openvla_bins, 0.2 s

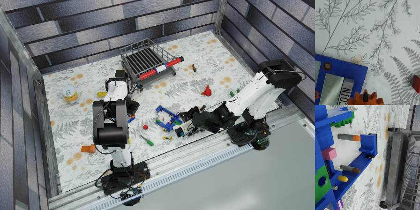R 109 44 1054, -66 -22 72, -30 -80 -52, 0. L -125 37 1067, 13 45 88, 84 42 -34, 11. Camera 955, 0 -59 -81

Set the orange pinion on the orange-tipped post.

128 128 128 128 128 128 0 151 127 126 129 131 132 16
